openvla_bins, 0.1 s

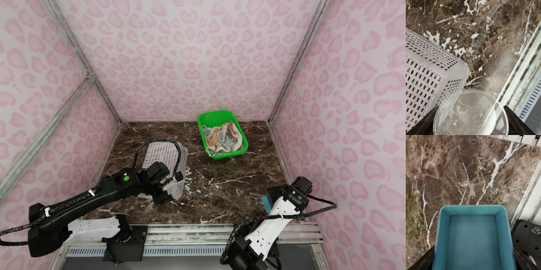R 329 306 741, 11 38 92, 26 88 -39, 75. L -155 252 720, 33 43 84, 45 71 -54, 75. Camera 904, 0 -63 -78

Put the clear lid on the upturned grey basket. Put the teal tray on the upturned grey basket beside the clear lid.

123 125 129 131 122 123 183 124 123 132 128 123 122 183
